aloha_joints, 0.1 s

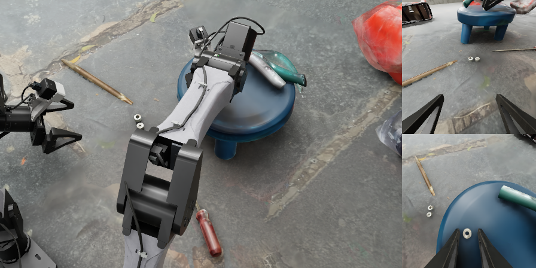R joints 21 127 114 -44 -25 -36, 495 96 135, 31 58 -76, 90 -45 2, 33. L joints 55 93 37 -20 63 76, 264 294 58, 78 -42 -46, -48 -88 0, 92. Camera 13 -320 856, 43 38 -82, 66 -75 0
[0.960, 1.626, 0.648, -0.355, 1.095, 1.319, 1.00, 0.363, 2.223, 1.994, -0.764, -0.438, -0.634, 0.36]

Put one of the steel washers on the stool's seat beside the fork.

[0.960, 1.626, 0.648, -0.355, 1.095, 1.319, 1.00, 0.371, 2.174, 2.080, -0.917, -0.436, -0.611, 0.39]
